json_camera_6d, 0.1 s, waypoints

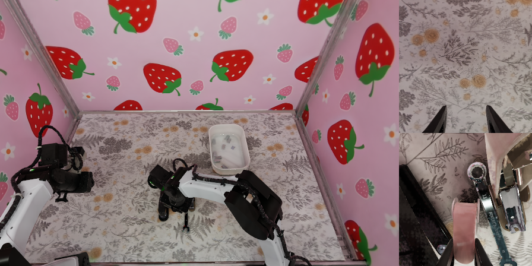R -87 271 876, -11 53 84, 92 38 -12, 24. L -405 178 822, 0 27 96, 100 -2 1, 49. Camera 885, 0 -64 -77
{"right": {"position": [-0.087, 0.271, 0.876], "rotation": [0.383, -0.756, 0.531, 0.917, 0.379, -0.122], "gripper": 0.024}, "left": {"position": [-0.405, 0.178, 0.822], "rotation": [-0.017, -0.962, 0.271, 1.000, -0.016, 0.006], "gripper": 0.049}}

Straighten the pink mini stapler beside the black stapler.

{"right": {"position": [-0.078, 0.257, 0.857], "rotation": [0.199, -0.800, 0.566, 0.979, 0.182, -0.087], "gripper": 0.013}, "left": {"position": [-0.404, 0.179, 0.822], "rotation": [-0.015, -0.963, 0.268, 1.000, -0.014, 0.006], "gripper": 0.050}}
